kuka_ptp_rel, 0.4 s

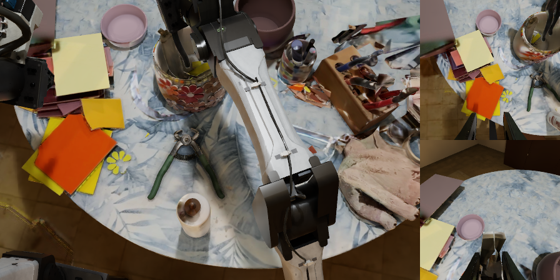R joints 32 133 131 -30 -8 -5, 542 113 246, 64 57 -51, 66 -75 0, 27. L joints 5 78 92 -75 4 5, 304 266 293, 50 -2 -87, -2 -100 1, 32. Camera 60 -55 870, 32 7 -94, 20 -98 0

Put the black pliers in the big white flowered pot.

R: PTP_REL {A1 -0.19, A2 -3.23, A3 -17.34, A4 12.88, A5 -0.02, A6 -0.09}
R: GRIP(0.0)
